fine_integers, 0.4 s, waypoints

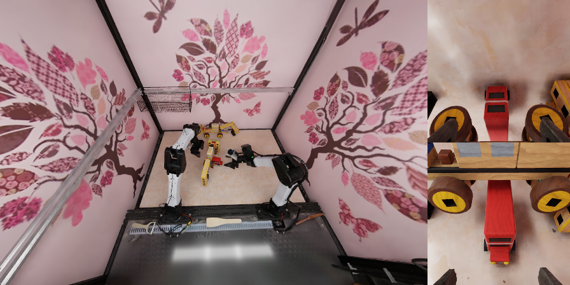R 340 -41 73, 22 84 -49, 97 -25 0, 72. L 402 160 109, -8 -24 -97, 96 -30 0, 72. Camera -140 80 871, 64 -3 -77, -4 -100 0
34035,-4139,7318,-18062,-13974,-10572,7163,40216,16029,10940,23967,17689,-3067,7237

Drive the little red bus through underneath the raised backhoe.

34335,-3706,6718,-18168,-14064,-10478,7254,40232,16004,10960,23967,17689,-3067,7240
